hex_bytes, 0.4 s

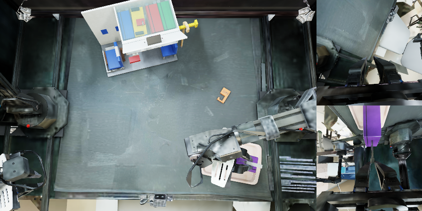R 248 643 -56, 78 59 -20, 26 -2 97, 10. L -369 681 -110, 45 89 -6, 43 -27 -86, 20. Camera 867, -1 99 17, 100 1 0

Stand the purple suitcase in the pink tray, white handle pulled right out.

85E7FF82F8187BE7EBFFF800800800800800800AD9
